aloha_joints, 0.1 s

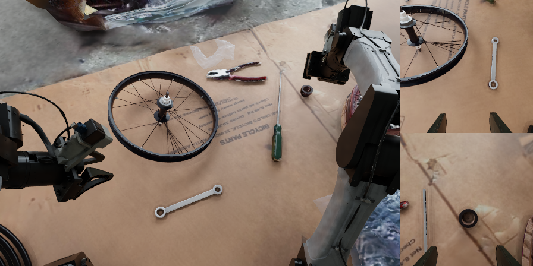R joints -13 125 107 -44 0 0, 525 -356 118, 47 -11 -88, -23 -97 0, 62. L joints 19 63 56 -75 42 75, 207 182 195, 32 -60 -73, -86 -50 4, 45. Camera -1 -5 697, 50 -1 -87, -1 -100 1
[0.338, 1.107, 0.970, -1.301, 0.740, 1.311, 0.49, -0.236, 2.181, 1.875, -0.764, -0.001, -0.003, 0.67]

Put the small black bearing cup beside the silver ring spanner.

[0.339, 1.098, 0.975, -1.288, 0.753, 1.311, 0.50, -0.236, 2.182, 1.878, -0.764, -0.003, -0.005, 0.68]
